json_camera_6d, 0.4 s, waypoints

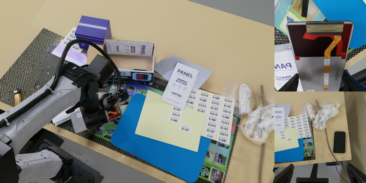R 332 147 452, 23 -3 97, 87 44 -19, 92. L -137 74 742, 0 42 91, 37 84 -39, 72. Camera 780, 0 -40 -92
{"right": {"position": [0.332, 0.147, 0.452], "rotation": [0.426, -0.895, -0.129, 0.875, 0.444, -0.193], "gripper": 0.092}, "left": {"position": [-0.137, 0.074, 0.742], "rotation": [0.929, -0.335, 0.154, 0.369, 0.845, -0.388], "gripper": 0.072}}

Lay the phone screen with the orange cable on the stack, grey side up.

{"right": {"position": [0.332, 0.147, 0.452], "rotation": [0.427, -0.895, -0.129, 0.874, 0.445, -0.193], "gripper": 0.092}, "left": {"position": [-0.185, 0.042, 0.753], "rotation": [0.920, -0.357, 0.161, 0.391, 0.846, -0.362], "gripper": 0.060}}
